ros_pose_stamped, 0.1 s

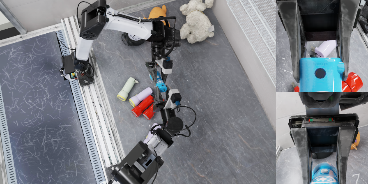R 304 12 180, 15 99 1, 96 -14 -25, 38. L 307 47 167, -24 -87 -44, -96 16 21, 37. Camera 112 -235 1051, 10 29 -95, 94 -33 0
right_pose: {position: {x: 0.3042, y: 0.0120, z: 0.1799}, orientation: {x: -0.588, y: -0.387, z: -0.476, w: 0.528}}
right_gripper: {position: 0.0383}
left_pose: {position: {x: 0.3075, y: 0.0471, z: 0.1667}, orientation: {x: 0.591, y: -0.609, z: 0.267, w: 0.457}}
left_gripper: {position: 0.0366}

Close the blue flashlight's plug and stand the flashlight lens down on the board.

right_pose: {position: {x: 0.3085, y: 0.0134, z: 0.1814}, orientation: {x: -0.587, y: -0.388, z: -0.481, w: 0.524}}
right_gripper: {position: 0.0000}
left_gripper: {position: 0.0622}
